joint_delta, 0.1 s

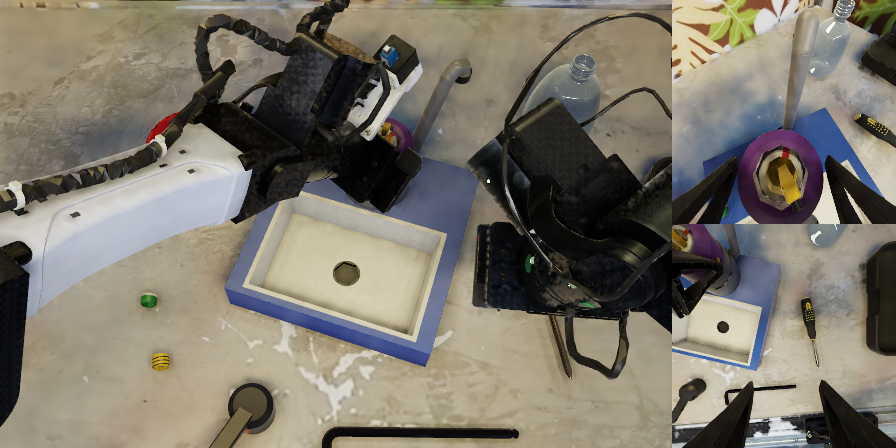R joints 37 75 69 -68 13 41, 236 -168 173, 34 -3 -94, -9 -100 0, 65. L joints -40 114 84 -13 3 2, 417 -49 115, 52 -50 -69, -69 -72 0, 89. Camera 4 0 696, 48 0 -88, 0 -100 0

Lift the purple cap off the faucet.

R500500500500500500501 L501501501498503502497
